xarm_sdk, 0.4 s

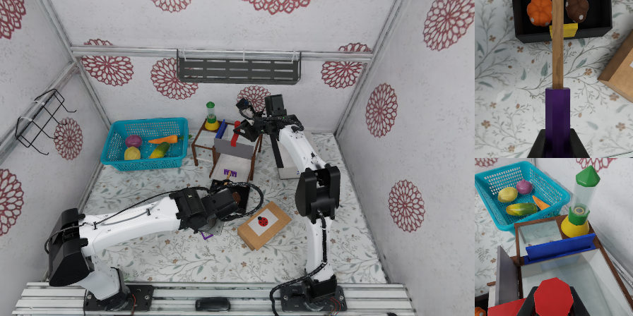R 534 -67 239, 42 75 -51, 88 -48 0, 23. L 193 20 149, 37 -8 -93, -27 -96 -3, 17. Camera -147 -51 881, 64 -1 -77, 0 -100 2
right.set_servo_cartesian([533.8, -67.3, 239.0, 179.5, -59.3, 61.5])
right.set_gripper_position(216)
left.set_servo_cartesian([192.7, 20.0, 148.8, -178.2, -21.9, -16.6])
left.set_gripper_position(161)

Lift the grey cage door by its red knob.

right.set_servo_cartesian([533.8, -67.3, 217.5, 179.9, -59.2, 61.0])
right.set_gripper_position(52)
left.set_servo_cartesian([190.4, 50.0, 158.2, -171.8, -22.3, -21.4])
left.set_gripper_position(39)
